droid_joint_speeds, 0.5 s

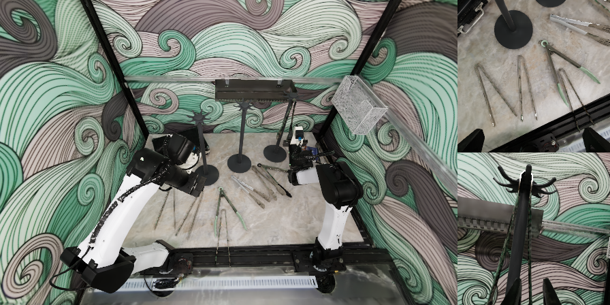R joints 9 115 52 88 11 -14, 509 -251 284, 90 -4 44, -11 -98 14, 21. L joints -29 69 91 -89 -2 -4, 199 199 297, 36 -16 -92, -41 -91 0, 94. Camera -147 74 865, 65 -2 -76, -2 -100 1

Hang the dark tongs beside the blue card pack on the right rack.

[-0.10, -0.38, -0.15, -0.60, 0.03, 0.10, 0.76, 0.00, 0.00, 0.00, 0.00, 0.00, 0.00, 0.00]
